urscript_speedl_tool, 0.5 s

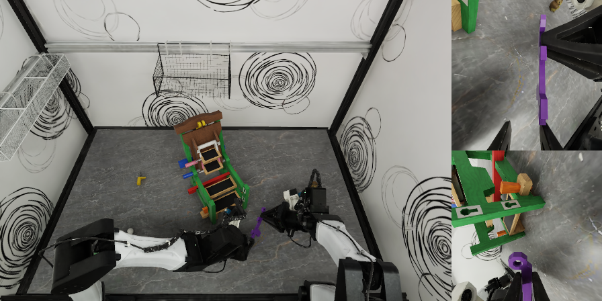R 139 798 379, -75 56 37, 49 83 -26, 9. L 75 813 303, 64 64 43, 77 -54 -34, 32. Camera 897, 1 77 64, 100 -1 0

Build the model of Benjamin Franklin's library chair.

speedl(in_tool([0.001, 0.000, -0.001, 0.00, 0.00, 0.00]), a=5) # right
rq_move(255) # right
speedl(in_tool([0.000, -0.001, 0.013, -0.01, 0.00, 0.00]), a=5) # left
rq_move(167) # left
